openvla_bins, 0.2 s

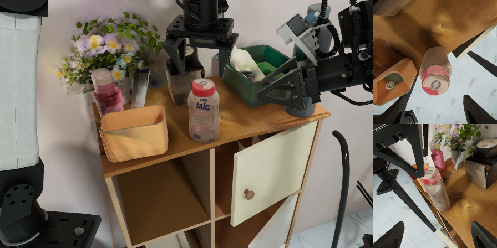R 150 -68 565, -91 17 38, 30 -38 88, 86. L 29 -102 558, 6 75 66, 95 17 -27, 73. Camera 428, -6 -80 -60

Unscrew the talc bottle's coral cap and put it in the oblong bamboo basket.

128 128 128 128 128 128 235 129 133 133 129 129 128 200
